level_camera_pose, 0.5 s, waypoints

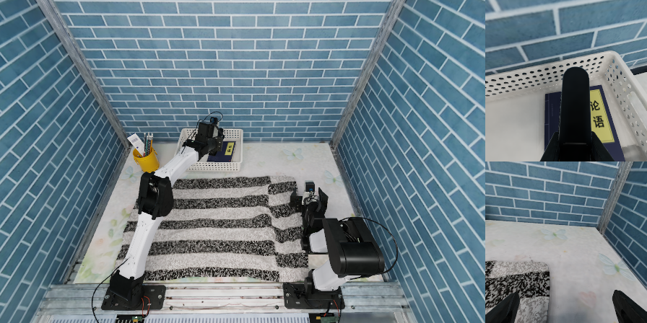R 270 763 489, 15 17 97, 98 -14 -12, 92. L -126 747 771, 20 57 79, 97 0 -24, 28. Camera 871, 0 76 65, 100 0 0
R567691372515517597598486488092 L469687443520557579597500476028

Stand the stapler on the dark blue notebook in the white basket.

L469696447519560578597500476009
